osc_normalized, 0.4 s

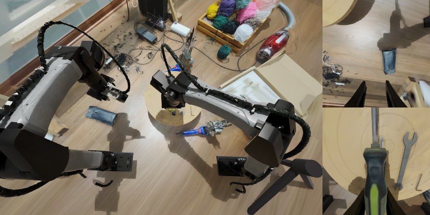R 278 23 192, 13 3 -99, 8 -100 -2, 32. L 289 307 258, -1 1 -100, -92 39 1, 35. Camera 77 57 762, 31 3 -95, 3 -100 -2

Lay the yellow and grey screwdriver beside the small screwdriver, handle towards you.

[-0.024, 0.211, -0.096, -0.002, -0.003, -0.045, 1.00, 0.000, 0.000, 0.000, 0.000, 0.000, 0.000, 0.23]
